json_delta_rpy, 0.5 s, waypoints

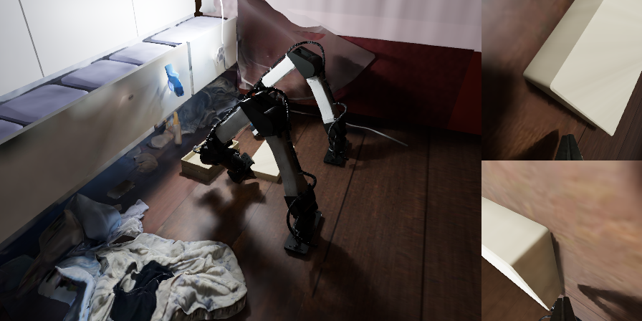R 245 -213 29, -43 52 -73, -4 -83 -56, 0. L 244 71 27, -41 -57 -71, -50 -51 70, 0. Camera -162 1102 851, 34 -76 -56, -91 -40 0

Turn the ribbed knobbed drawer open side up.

{"right": {"position": {"x": -3.6, "y": 1.3, "z": -1.6}, "rotation": {"roll": 1.2, "pitch": -0.1, "yaw": -0.1}}, "left": {"position": {"x": -1.4, "y": -1.4, "z": -1.3}, "rotation": {"roll": 0.1, "pitch": 0.8, "yaw": -0.1}}}
